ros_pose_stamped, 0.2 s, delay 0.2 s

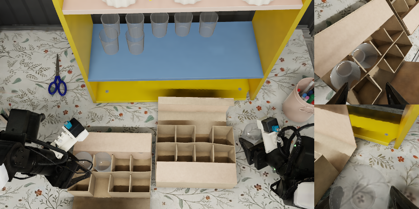R 324 -291 32, 80 36 -49, 41 -91 0, 72. L 216 186 106, 10 -58 -81, -66 -65 38, 57. Camera 2 -8 869, 46 0 -89, -1 -100 0
right_pose: {position: {x: 0.3240, y: -0.2911, z: 0.0324}, orientation: {x: -0.843, y: -0.181, z: -0.495, w: 0.108}}
right_gripper: {position: 0.0720}
left_pose: {position: {x: 0.2158, y: 0.1856, z: 0.1056}, orientation: {x: 0.896, y: -0.320, z: 0.153, w: 0.267}}
left_gripper: {position: 0.0566}

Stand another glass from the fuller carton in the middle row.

right_gripper: {position: 0.0387}
left_pose: {position: {x: 0.2220, y: 0.1799, z: 0.1015}, orientation: {x: 0.892, y: -0.328, z: 0.159, w: 0.265}}
left_gripper: {position: 0.0163}
